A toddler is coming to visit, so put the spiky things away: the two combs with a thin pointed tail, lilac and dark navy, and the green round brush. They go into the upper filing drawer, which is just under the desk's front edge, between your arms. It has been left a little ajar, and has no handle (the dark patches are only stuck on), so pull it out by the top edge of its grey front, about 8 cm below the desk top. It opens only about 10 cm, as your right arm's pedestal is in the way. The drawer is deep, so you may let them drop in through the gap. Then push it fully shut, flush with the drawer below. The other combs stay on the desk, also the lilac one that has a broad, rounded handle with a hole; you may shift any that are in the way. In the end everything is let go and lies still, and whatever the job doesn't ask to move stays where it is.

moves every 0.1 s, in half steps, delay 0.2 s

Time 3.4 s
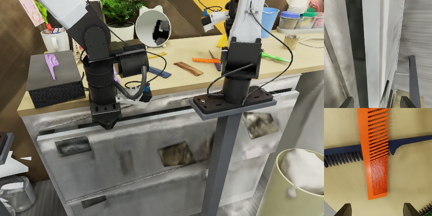C535 R561562436501600499518501598057 L464588364490596528528530409052

R498522500 L495510511
R497542497 L492520523
R494556490 L488532522
R493558488 L483536518
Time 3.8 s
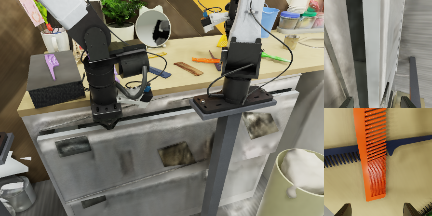C535 R561565437501600501518499598057 L465589365492595529527530409052

R494548492 L487538509
R493536494 L488536505
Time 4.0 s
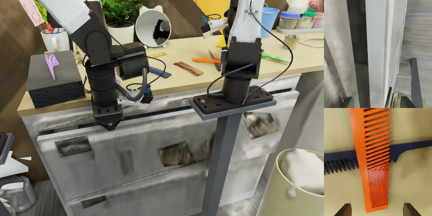C535 R561571436501600500518500598057 L464592367491595529527530409052

R495530497 L491536504
R496528499 L489536503
